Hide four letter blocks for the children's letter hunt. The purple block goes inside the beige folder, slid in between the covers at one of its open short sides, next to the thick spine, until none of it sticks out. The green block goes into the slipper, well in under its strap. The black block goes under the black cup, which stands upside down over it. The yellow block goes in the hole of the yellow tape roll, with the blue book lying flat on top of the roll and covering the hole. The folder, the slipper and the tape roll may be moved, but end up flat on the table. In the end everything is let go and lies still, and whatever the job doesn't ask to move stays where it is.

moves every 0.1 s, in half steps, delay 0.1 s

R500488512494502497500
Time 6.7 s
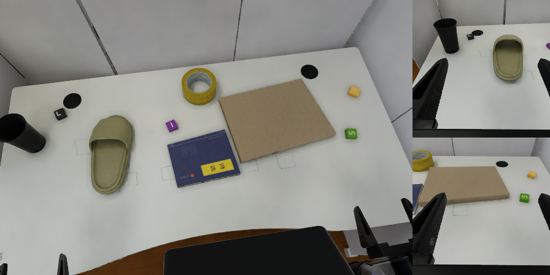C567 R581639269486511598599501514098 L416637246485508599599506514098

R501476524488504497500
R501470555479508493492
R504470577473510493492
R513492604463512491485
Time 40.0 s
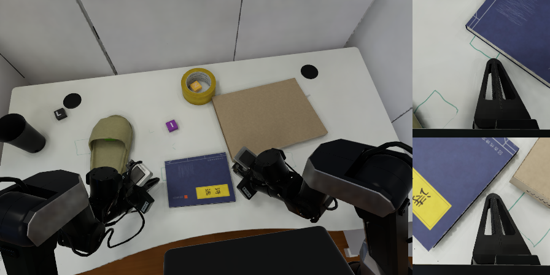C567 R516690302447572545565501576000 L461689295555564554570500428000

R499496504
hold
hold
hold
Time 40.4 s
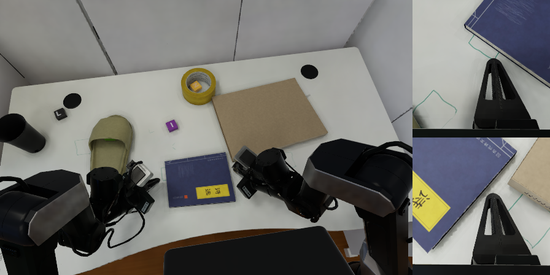C567 R516689302447571546566500575000 L462689295555565553570500428000

hold
R503506494 L505508495500502500500
R503514490500504500500 L510516487
R506518485 L512522483500504500500
R506520483 L510524483
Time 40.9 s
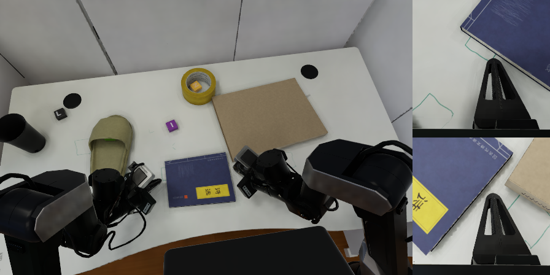C567 R516689302447570548567500574000 L463690294556563553568501427000

R502518488 L505522489
R497518494 L505520495
R491514493 L506514499
R487508492 L510508501
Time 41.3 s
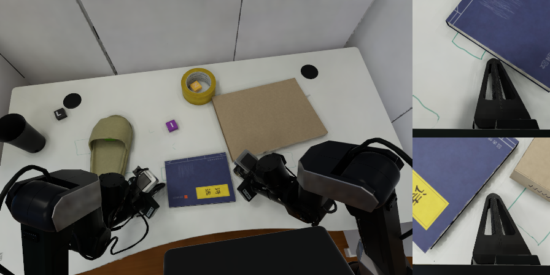C567 R516692301448570548568500574000 L465693292557564552567500426000

R485504494 L514502502
R482502496 L514500504
R486502496 L512500503
R488500497 L510498503
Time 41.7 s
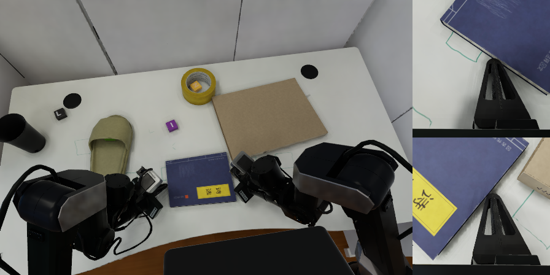C567 R515693300449571548568500573000 L467694292556564552568500427000

R488498497 L508498503
R489498495 L506498503
R489498495 L506498503
R489496495 L506498501
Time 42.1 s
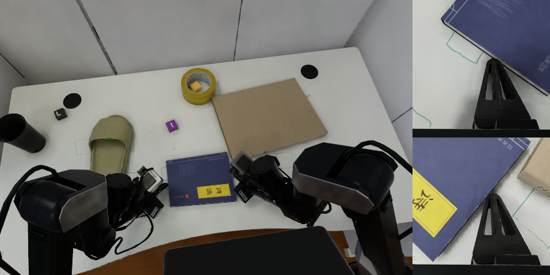C567 R515693301450572548569499573000 L467694292555565553568501427000

R489496495 L506498501
R489496495 L506498501
R491498495 L504498501
R491496495 L504498501
R490496497 L506498501
R490496497 L504498501
R491498495 L504498501
R491498495 L506498501
R490496497 L504498501
R488496497 L506498501
R487496494 L508498501
R487494494 L508496501
R484492496 L510494501
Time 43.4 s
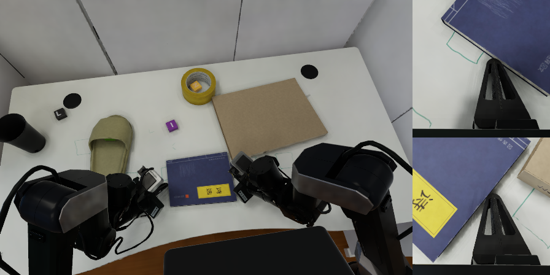C567 R515693301450572549569499572000 L467694292555565553569501427000

R485490494 L510490501
R485486494 L510488501
R487482494 L510480501
R486474496 L510476499
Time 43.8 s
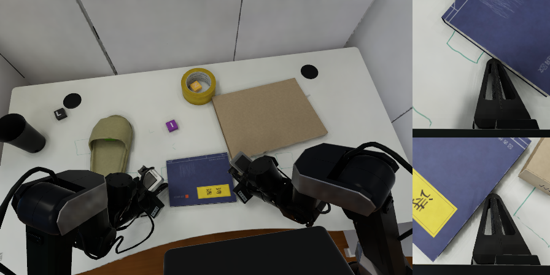C567 R515694300451573548569499572000 L467694292554566552569500428000

R486464500501498506500 L512464502502504496500
R485454504503498506500 L511454507506504497500
R487452508505498507500 L511448511509502495500
R487452508505498507500 L511448511509502495500
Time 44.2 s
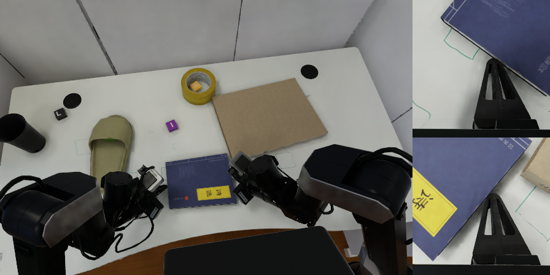C567 R514690299451574546568500573000 L467691291553568550569499427000

R487464506505500507500 L513460512509504495500
R487474506505500507500 L513470512509504495500
R487484504503498506500 L511478509509502495500
R488486502501498504500 L511482507507502495500
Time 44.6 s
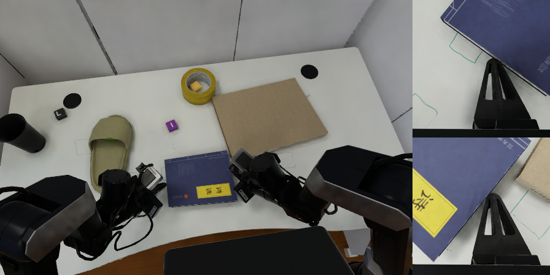C567 R514687299451573547569499573000 L467688291553568550569499428000

R488486502501498504500 L511482507507504495500
R488486502503498506500 L511482505507504495500
R488488502503498506500 L511484505505504495500
R490490503503498504500 L511486505505504495500
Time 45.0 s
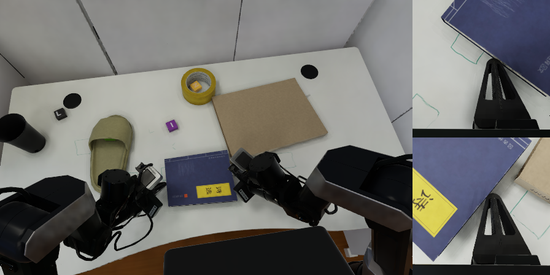C567 R514686299451573547569499573000 L467687291553568551569500428000

R488490502 L511486505505504495500
R490490503 L511486505505504495500
R490490503 L511486505505504495500
R488490502501498504500 L511486505505504495500
R488490502 L511486505505504495500
R490490503501498504500 L511486505505504495500
R490490503501498506500 L511486505505504495500
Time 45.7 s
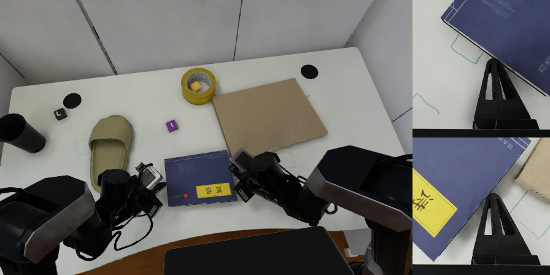C567 R514686300451573547569499572000 L467687291553568551569500428000

R490490503501498506500 L511486505505504495500
R490478515501498506500 L512474518505504495500
R489466527501498504500 L512462532505504495500
R488456559503498506500 L512452564509500493500
R488454581505498507500 L511450586509498493500
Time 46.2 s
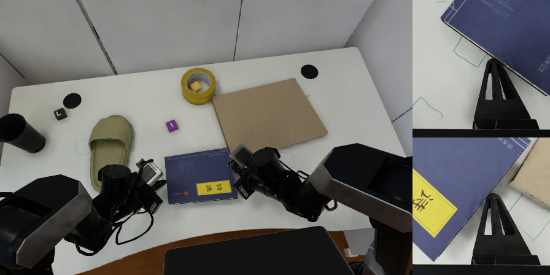C567 R514684302452574546569499573000 L467686294553569549569499428000

R490460597505500507500 L511454604509496493500
R489468601503498506500 L510458610509494495500
R491476606501498506500 L510466612509494495500
R491482604 L510476610506494497500
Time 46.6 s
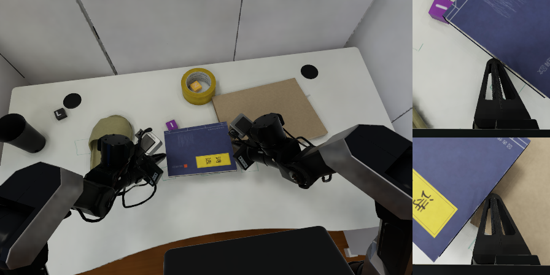C567 R514678321450572548569499572000 L467680313551567554573500431000

R491488602 L510482608504494497500
R491492600 L510486608502494496500
R491498600 L510490608502494496500
R491500600 L510494608502492498500
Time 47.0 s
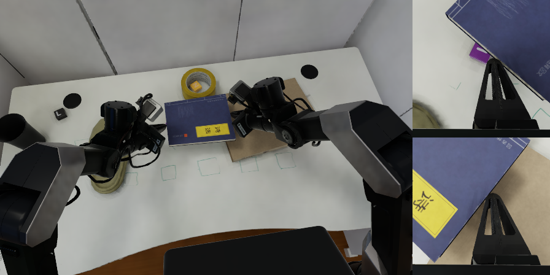C567 R514675342450571549569500572000 L467676333548566558576501435000

R494504598 L511498604502494498500
R494508598 L511500604500494498500
R492512592 L512504598
R493516586 L510510594
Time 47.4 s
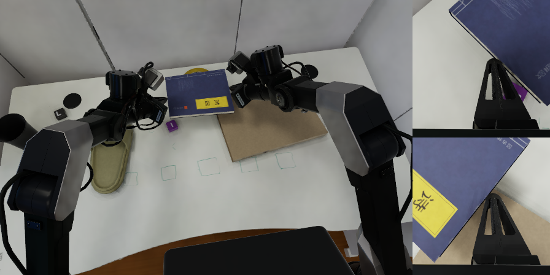C567 R515673362449571549569500572000 L467674354545566561580501440000

R493522570 L510516578
R495526556 L512522564
R494538528 L512536534
R493548507 L513546512
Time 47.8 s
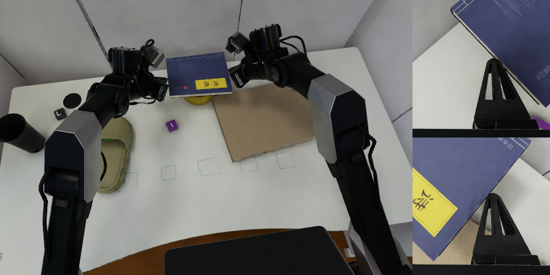C567 R515673376449570550569500572000 L467673369544565562581501441000

R493546493496496498500 L511546495
R493538491 L511538495
R493518493 L510516497
R493508493 L510506497
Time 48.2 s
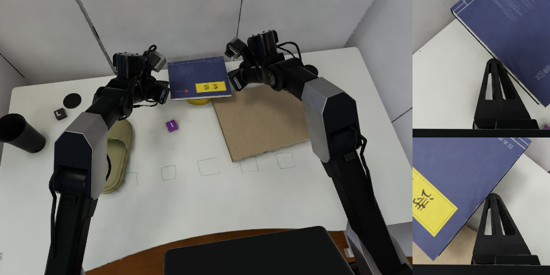C567 R515680377449571549569500572000 L466681369544566561581500441000

R493504491 L511502495
R493504491 L511502495
R493504491 L513502496
R495504491 L511502495
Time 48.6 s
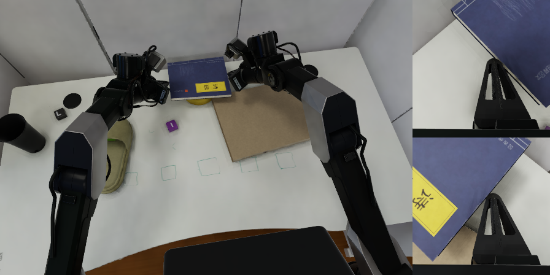C567 R515680377449571549569499572000 L466681370544565561581501441000

R495504493 L511502495
R493502493 L511500495
R495502493 L511500495
R495502495 L510500497
R494500497 L510498497
R495504495 L509502495
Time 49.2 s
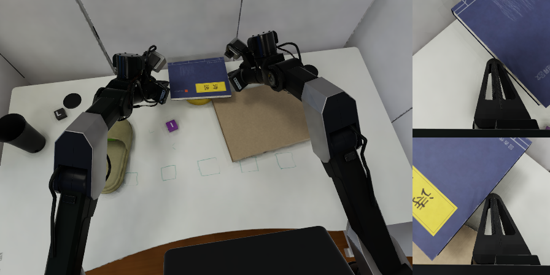C567 R515680377449571548569499573000 L467681370544565561581501441000

R494502497 L509500495
R494502497 L509500495
R494502497 L508498497
R494502497 L508498497
R494500497 L508500497
R494502497 L508500497
R494500497 L509502495
R500500502 L502502498
R503500506 L496500503
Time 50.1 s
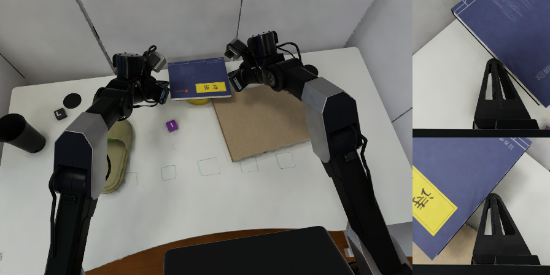C567 R515680377449571548569499573000 L467681369545565561581501441000

R509502509 L491502505
R514498516 L485498510
R524500515 L477500505
R532500514 L467500504
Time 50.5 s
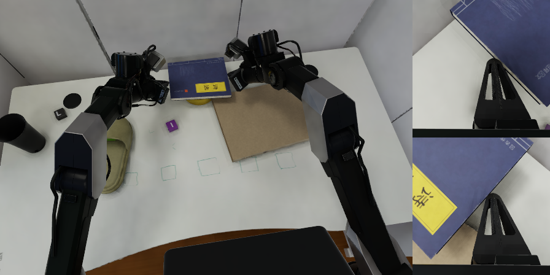C567 R515681377448572546567501574000 L466681370547565560579499439000

R543488508 L460486497
R552474505500508498500 L453476492
R577448498500510498514 L430452479501492504514
R597426496504510497509 L409430470501492504508
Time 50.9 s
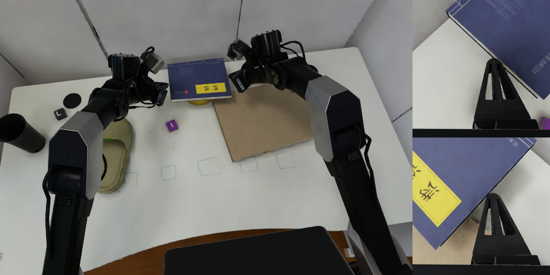C567 R515678374444571543564503577002 L466679366550564558577498436001

R607422497505512495527 L397422471501488504526
R601426501505514495521 L398424477503486504521
R580448502503512494522 L417442483503488504523
R568466505501512496511 L431462487501488504512
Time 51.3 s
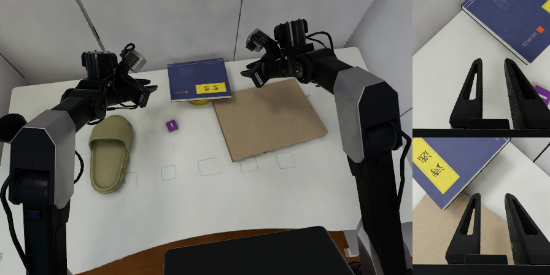C567 R526665371444570545564502577031 L457667360551563558576499435030

R555486511501512496506 L446484497499488506507
R549502512499512494500 L453498502499488506500
R546508516499512494500 L459506507497490506500
R546510518501512494500 L459510507497490506500
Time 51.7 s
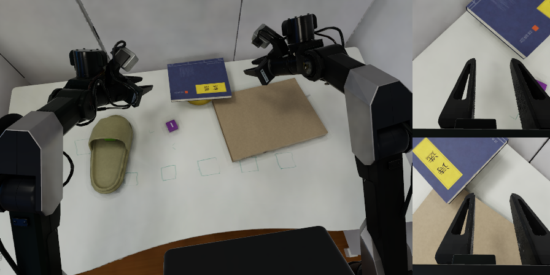C567 R527661369443569545564502577039 L454663358551563559576499436039

R546510518501512494500 L459510507497490506500
R546510518499512494500 L459510507497488506500
R534506514501510494500 L469506506499492504500
R515502506 L484504502
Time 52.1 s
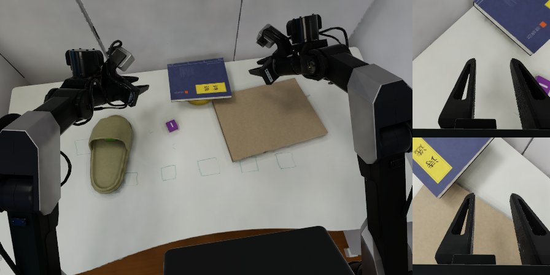C567 R532662370447571547567501575040 L451663358548563560578500438039

R506500503 L492504501
R504502501 L494504499
L496500501
hold
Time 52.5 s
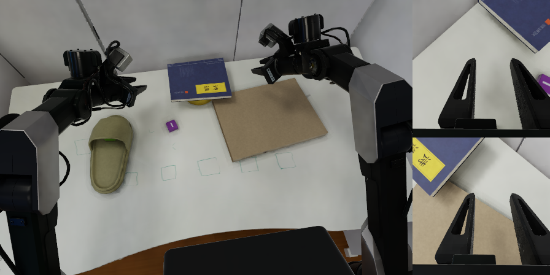C567 R533663371448571548568500574040 L450664358547564560579500438039

hold
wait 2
R511490489500504500500 L514510484496512503500
R521482480500508500500 L529518465493522507500
R540466457502516502500 L552542438489540511513
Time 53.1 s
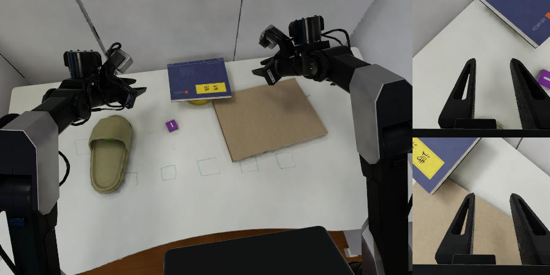C567 R534663370449572548569500573040 L450665357548566558576502435039

R558454439504522502500 L573564419486554514513
R576448413504530501509 L571576416484552512510
R581442401508532501509 L562578425485544508500
R581446389508532503510 L539566450489528505500
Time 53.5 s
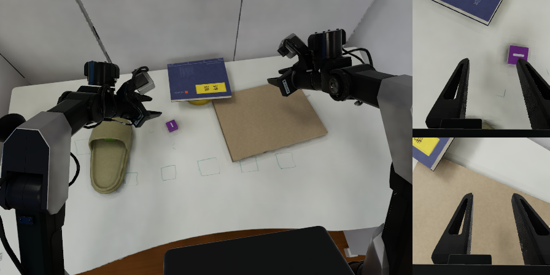C567 R546658358458571556580500560045 L461675343556574536551504414054

R583450386508534503505 L524552471492514503500
R580458381508532501507 L514530486496506499500
R578464381508532501505 L509512493
R574472378508532503506 L506502497
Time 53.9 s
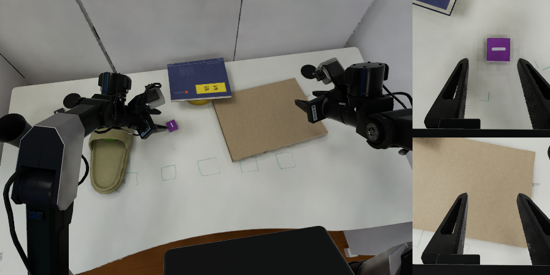C567 R562652336472569566592500539055 L464683338558577528543501410055

R572478378510530503500 L506500497
R560484395510526503500 L506500497
R552486410508524501500 L506500499
R534490436506516501500 L504500499
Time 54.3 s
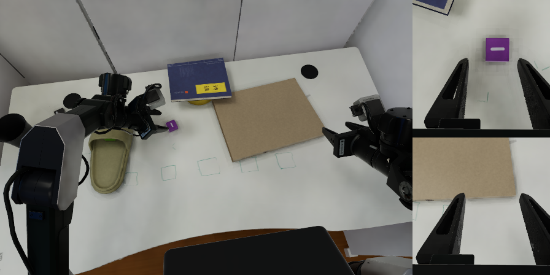C567 R575650315485566573598500520059 L464684338558577528542501409055

R524492455504510501500
R513496477504506501500
R505498493
hold
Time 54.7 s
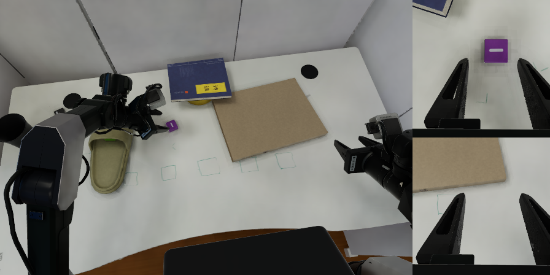C567 R579650307490565576599500513059 L465684338558576527542500409055

hold
hold
L512522498
L523546495500502500500
L521558491
